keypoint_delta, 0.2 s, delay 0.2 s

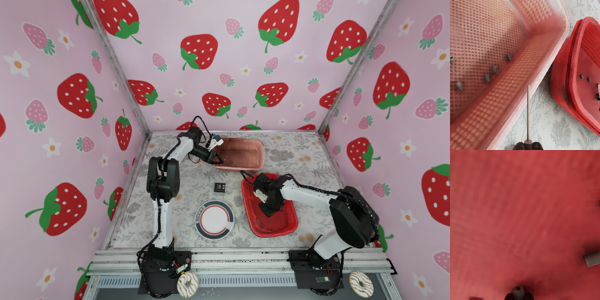R 202 848 317, 0 100 -2, 84 1 54, 5. L -22 759 543, 81 59 -6, 41 -63 -66, 4. Camera 878, 0 77 63, 100 0 0

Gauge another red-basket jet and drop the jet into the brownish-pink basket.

R480413528496500529479497534 L500500500498503503502497497
